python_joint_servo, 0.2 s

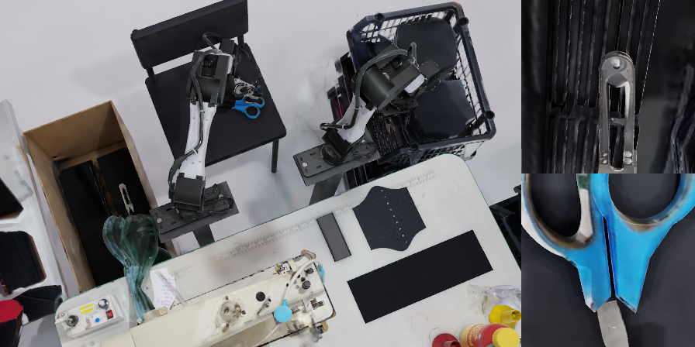R joints 148 164 102 -30 6 88, -369 32 245, 5 6 -100, 87 -49 2, 60. L joints 106 100 37 -26 -4 -70, -79 432 427, -9 0 -100, 5 100 0, 52. Camera 449 -188 2189, -27 11 -96, 37 93 0
right.servo_j([2.588, 2.859, 1.781, -0.515, 0.096, 1.537])
right.gripper.move(0.060)
left.servo_j([1.853, 1.748, 0.646, -0.451, -0.075, -1.230])
left.gripper.move(0.052)

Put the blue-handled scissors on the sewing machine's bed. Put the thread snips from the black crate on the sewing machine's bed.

right.servo_j([2.569, 2.928, 1.829, -0.498, 0.095, 1.529])
left.servo_j([1.850, 1.854, 0.646, -0.357, -0.077, -1.239])
